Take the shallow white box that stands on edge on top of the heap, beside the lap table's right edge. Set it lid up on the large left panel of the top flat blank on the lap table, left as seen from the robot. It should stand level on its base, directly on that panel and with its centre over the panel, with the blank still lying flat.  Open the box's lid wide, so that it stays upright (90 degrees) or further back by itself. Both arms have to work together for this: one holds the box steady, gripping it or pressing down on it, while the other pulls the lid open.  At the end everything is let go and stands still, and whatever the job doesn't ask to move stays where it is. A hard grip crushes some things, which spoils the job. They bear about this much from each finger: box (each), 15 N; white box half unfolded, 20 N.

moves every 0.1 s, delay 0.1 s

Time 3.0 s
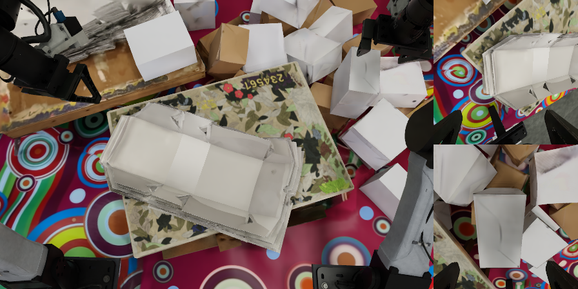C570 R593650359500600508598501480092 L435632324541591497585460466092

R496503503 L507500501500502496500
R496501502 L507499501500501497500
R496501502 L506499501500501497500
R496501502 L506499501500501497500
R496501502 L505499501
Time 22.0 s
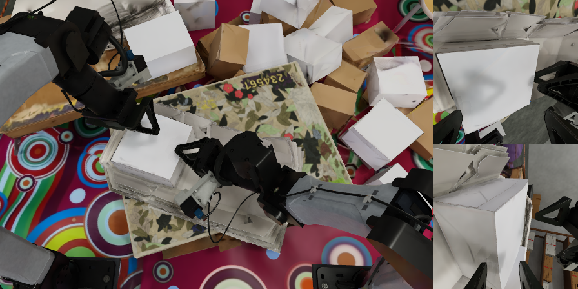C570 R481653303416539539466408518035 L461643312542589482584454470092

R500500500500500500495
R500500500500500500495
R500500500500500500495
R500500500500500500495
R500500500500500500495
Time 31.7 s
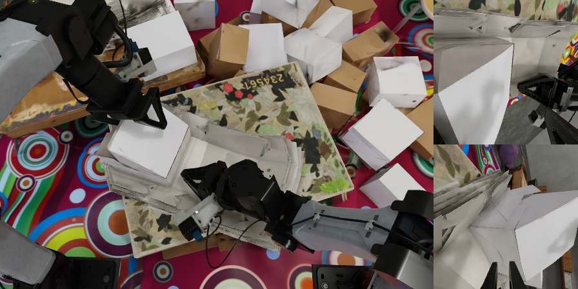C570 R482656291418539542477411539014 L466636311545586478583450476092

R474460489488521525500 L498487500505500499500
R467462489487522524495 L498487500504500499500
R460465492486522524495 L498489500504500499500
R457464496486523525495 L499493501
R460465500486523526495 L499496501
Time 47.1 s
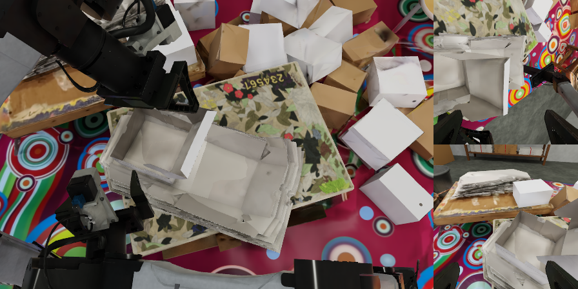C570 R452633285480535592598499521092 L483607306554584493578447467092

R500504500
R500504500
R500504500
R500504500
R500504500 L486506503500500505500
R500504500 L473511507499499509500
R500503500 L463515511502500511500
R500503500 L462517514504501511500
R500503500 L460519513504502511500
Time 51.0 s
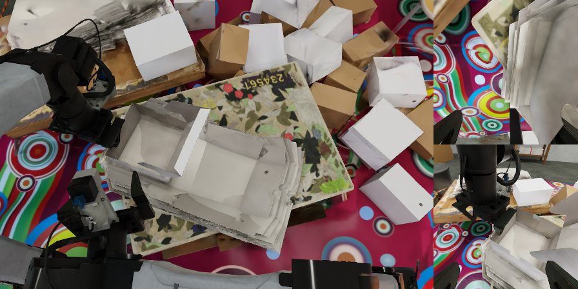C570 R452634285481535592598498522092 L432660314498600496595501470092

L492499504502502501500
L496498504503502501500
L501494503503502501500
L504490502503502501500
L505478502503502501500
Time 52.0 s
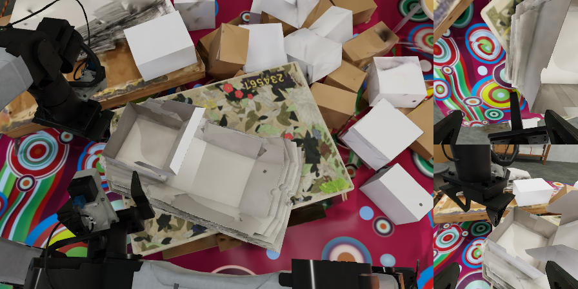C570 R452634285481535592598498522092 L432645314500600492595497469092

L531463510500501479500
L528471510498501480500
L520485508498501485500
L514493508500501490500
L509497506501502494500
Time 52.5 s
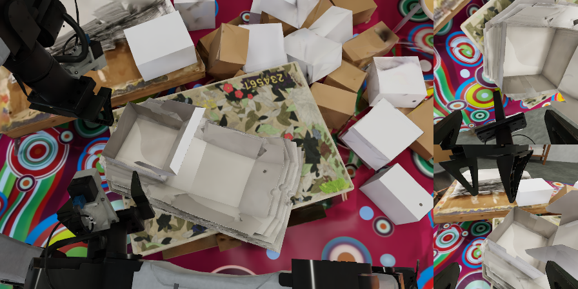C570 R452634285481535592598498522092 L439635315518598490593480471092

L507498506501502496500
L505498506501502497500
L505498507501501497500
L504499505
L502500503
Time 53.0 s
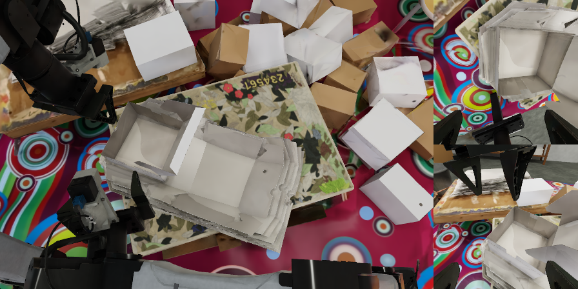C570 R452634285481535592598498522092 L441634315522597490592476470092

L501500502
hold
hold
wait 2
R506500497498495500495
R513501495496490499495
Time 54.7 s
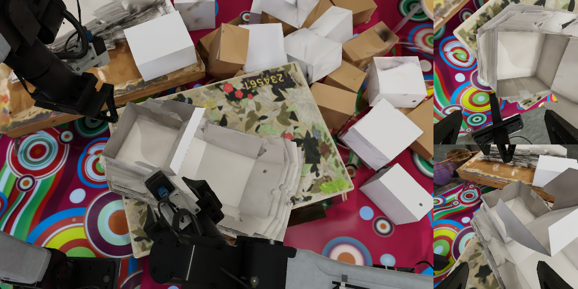C570 R480636278448557564576497565072 L441634316523597490592475470092

R533512495491484492495
R536512496491485491495
R524507495493487494495
R523509496493487495495
R527513498492486494495
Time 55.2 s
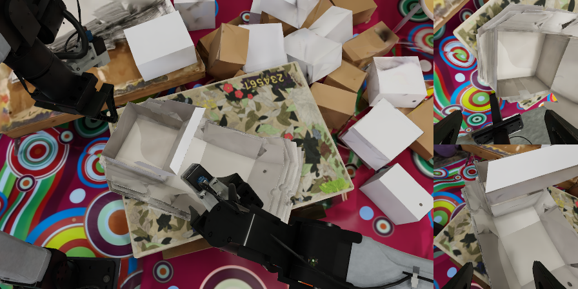C570 R495640278446568550566497575063 L441634316523597490592475470092

R535516500492486492495
R526521503492485493495
R518528506493485494495
R510528504494487495495
R502532506494488495495
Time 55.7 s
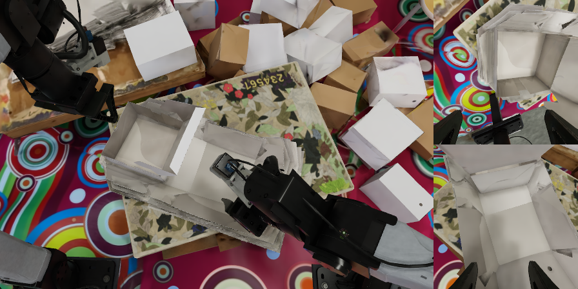C570 R508648282450577539558497581054 L441634316523597490592475470092

R496535511495489496495
R496541515495491496495
R497543515495491495495
R497537510495492496495
R497531506496493498495
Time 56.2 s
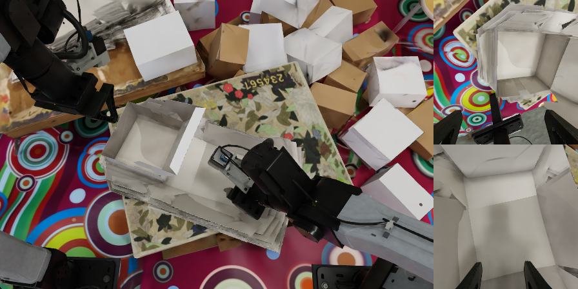C570 R508663290452582531551498586044 L441634316523597490592475470092

R497523501497495499495
R499519499497496499495
R499517498497497500495
R499516499498498500495
R500517498497498500495
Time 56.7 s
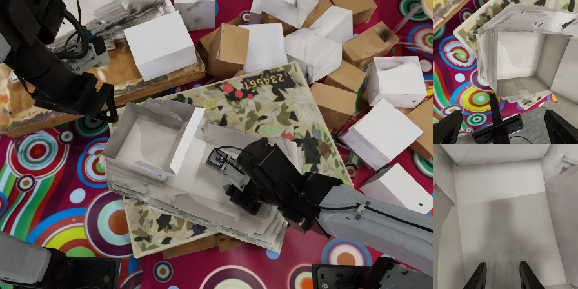C570 R507669291451582529548497587036 L441634316523597490592475470092

R500518498497498499495
R500514498497498500495
R500510498497499500495
R503507498497499500495
R506507498497499500495
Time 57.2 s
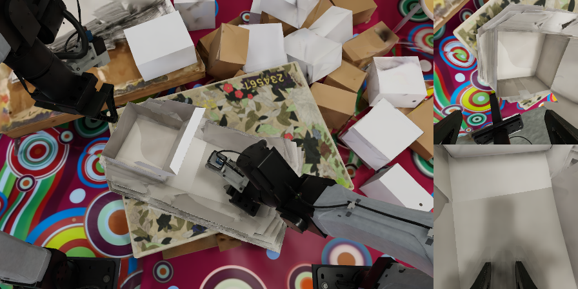C570 R507672291451582529548498588026 L441634316523597490592475470092

R508506498498499500495
R509506498498499499495
R511505497498499499495
R512505498498499499495
R513505497498499499495
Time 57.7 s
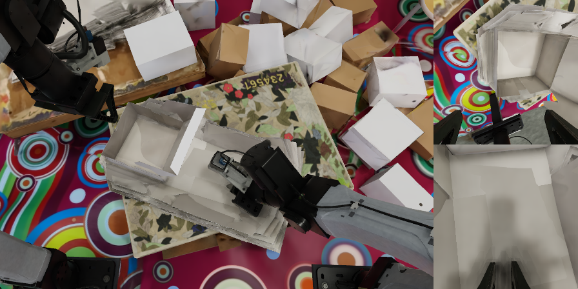C570 R508672290450582528548499588017 L441634316523597490592475470092

R513505497498499499495
R510505497498499498495
R507504497498499498495
R506498498498499498495
R505491498498500499495
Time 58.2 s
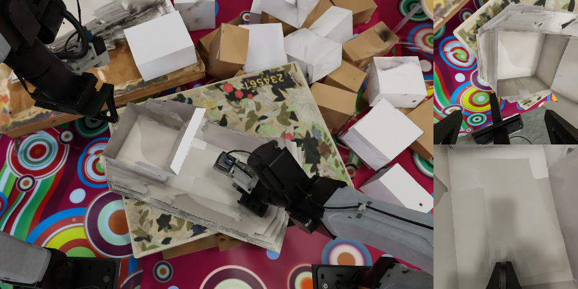C570 R511672290450582527547499588005 L441634316523597490592475470092

R504479500499500500512
R501468503501500501514
R498447507503500503540
R497431510504500505540
R496430511505499505540
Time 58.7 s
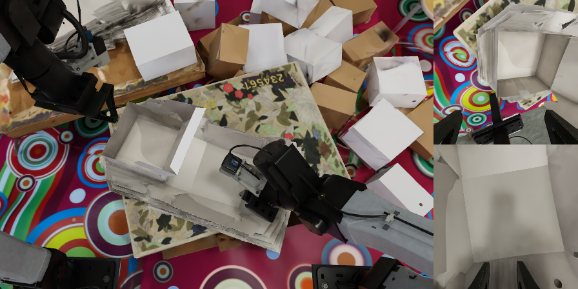C570 R515664286455586523548501588040 L441634316523597490592475470092

R495436510505499506540
R495459508503499504530
R495477507502499504513
R495488505501499503500
R496490504
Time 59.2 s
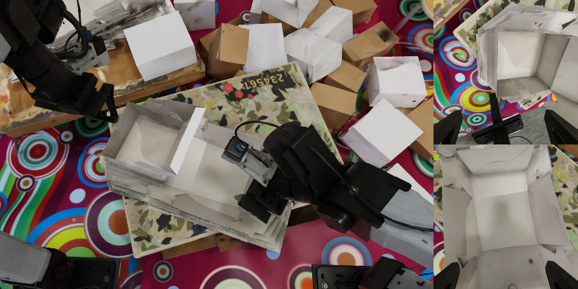C570 R515648288453584527548499588092 L441634316523597490592475470092

R496490504
R496490504
R495491503
R497495501
R498498500
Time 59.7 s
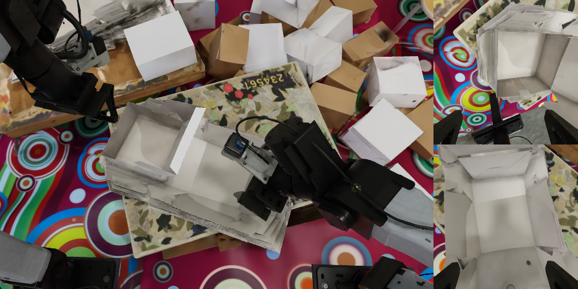C570 R515646289451583527548499588092 L441634316523597490592475470092

hold
hold
hold
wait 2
R500511501498498496495
R501521502497496493495
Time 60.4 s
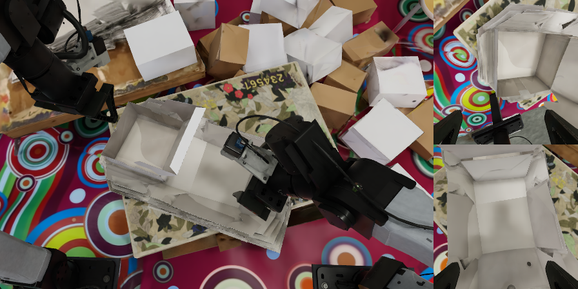C570 R514646289451583526547500588090 L441634316523597490592475470092

R501530502496495490495
R502533502495494489495
R501532502496493490495
R501531503497493491495
R501530502498495493495
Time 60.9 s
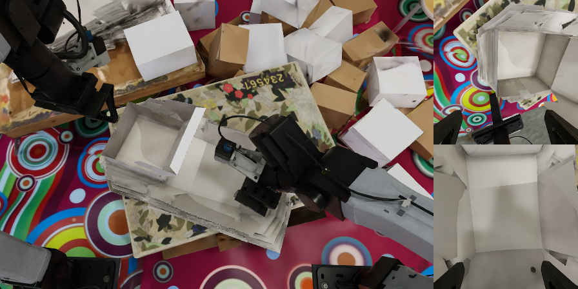C570 R515657289460590517541501591082 L441634316523597490592475470092

R501528503500497496495
R502527502501498498495
R506530498499499497495
R510532493498500496495
R510528492498500496495
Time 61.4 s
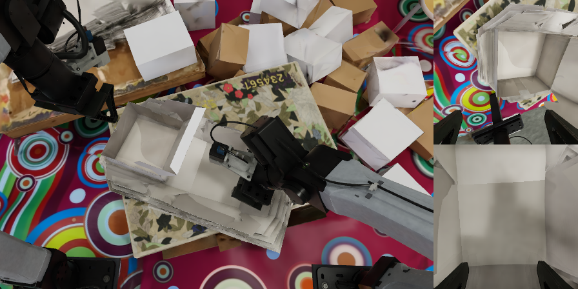C570 R513666292461591517537499593071 L441634316523597490592475470092

R510524492498500497495
R509523493498500497495
R511521493498500496495
R513519492497500496495
R515515492498500497495
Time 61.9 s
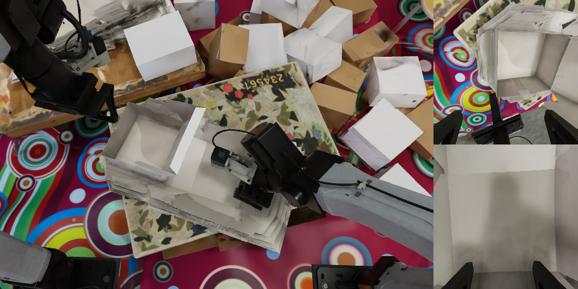C570 R514670291462591516537499593063 L441634316523597490592475470092

R515513492498500497495
R515511492498500498495
R513508492499500499495
R514507491499500499495
R514506491499500499495
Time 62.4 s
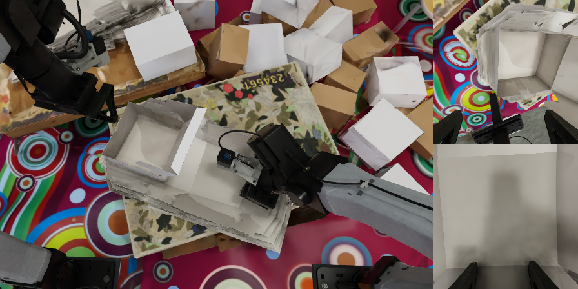C570 R517672291463592516538499593054 L441634316523597490592475470092

R512506492499500498495
R510507492499500498495
R509507491499500498495
R509507492499500498495
R509506492499500498495
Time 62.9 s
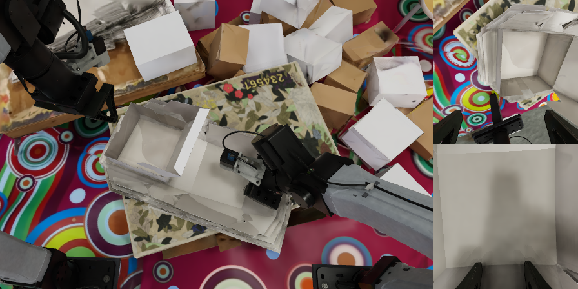C570 R518672291463591516538499593045 L441634316523597490592475470092

R508506492499500498495
R507506494499500498495
R505506496499500499495
R504505497499500499495
R504504498499500499495
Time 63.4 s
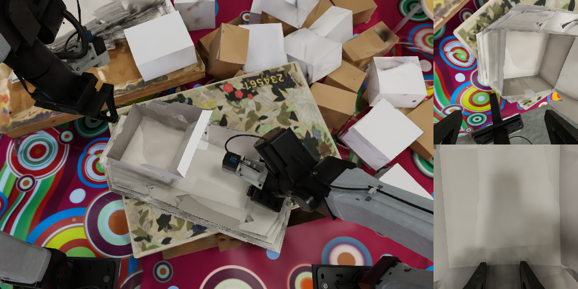C570 R520673289463591515537500593036 L441634316523597490592475470092

R503503499499500498495
R503503499500500498495
R502502499500500499495
R502502500500500499495
R502502500500500499495
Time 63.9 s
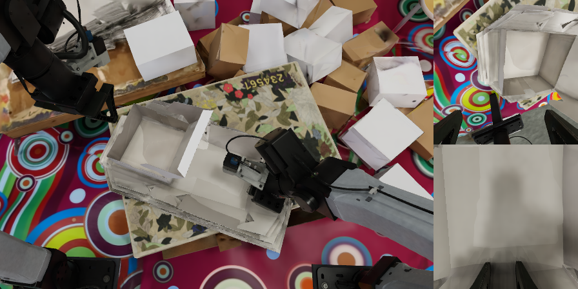C570 R520673289462591514537501593026 L441634316523597490592475470092

R502502500500500499495
R501502500500501499495
R501501500500501499495
R501501500500501499495
R501501500500501499495
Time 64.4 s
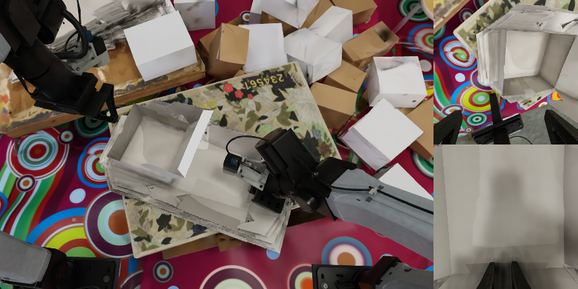C570 R520673289462592514537500593018 L441634316523597490592475470092

R501501500500501499495
R501501500500501499495
R501501501500501499495
R501501500500501499495
R501501500500501499495
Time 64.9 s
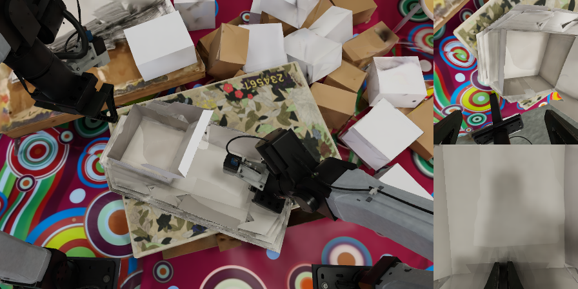C570 R520673289462592514537501593008 L441634316523597490592475470092

R501501501500501499495
hold
hold
hold
R501494501
R500487501500500499508
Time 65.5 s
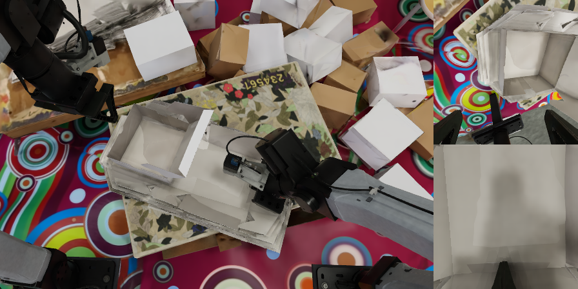C570 R520673288462592514537501593000 L441634316523597490592475470092

R499476502501500500514
R496466504502500502506
R492447507504500506510
R488430510506499509509
R490420511509499515540
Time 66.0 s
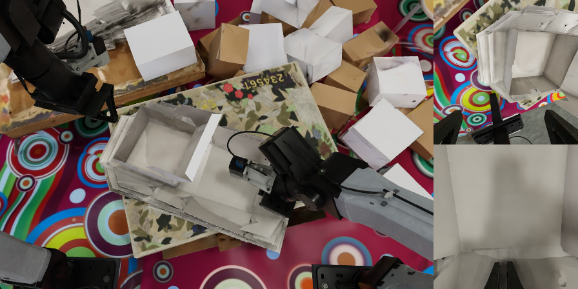C570 R526667285472595510538502592013 L441634316523597490592475470092

R494419509510499519540
R497428505509498519540
R494436502508496519540
R490454502507495515527
R487468502505495512509
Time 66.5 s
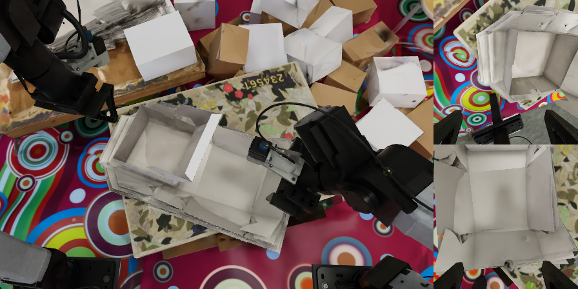C570 R529645286461590518541499591088 L441634316523597490592475470092

R486476502503495510500
R487478502503496509500
R488478502503497508500
R488478502503497508500
R490482502503497507500
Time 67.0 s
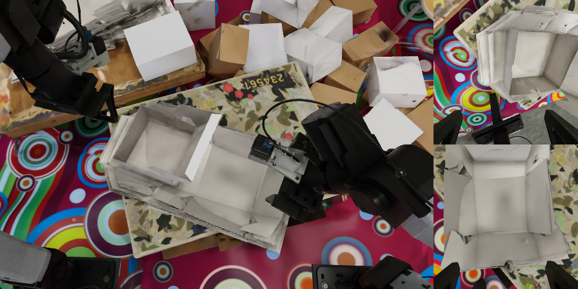C570 R528641287456588519539500592092 L441634316523597490592475470092

R493488500502498505500
R496494500501499503500
R498497501
R499498501
hold
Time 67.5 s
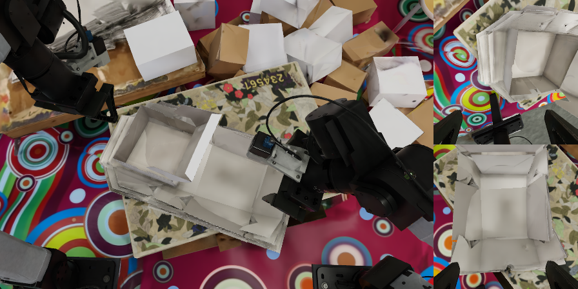C570 R526638286452586519537501593092 L441634316523597490592475470092

hold
hold
hold
hold
hold
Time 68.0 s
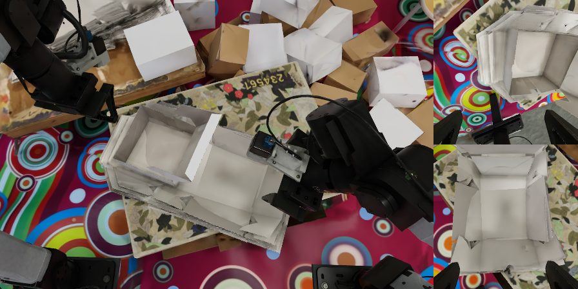C570 R526638286452586519537500593092 L441634316523597490592475470092

hold
hold
hold
hold
hold
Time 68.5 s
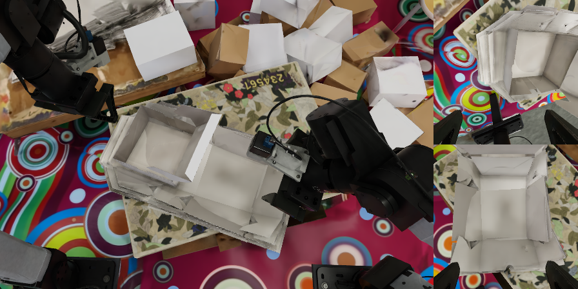C570 R526638286452586519537500593092 L441634316523597490592475470092

hold
hold
hold
hold
hold
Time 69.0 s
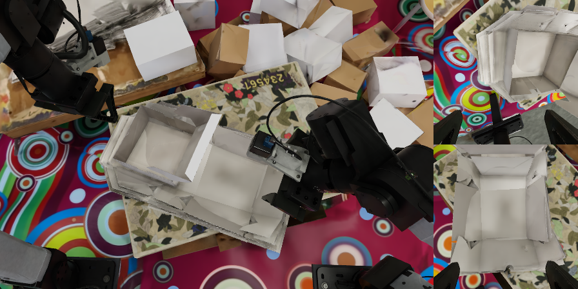C570 R526638286452586519537500593092 L441634316523597490592475470092

done
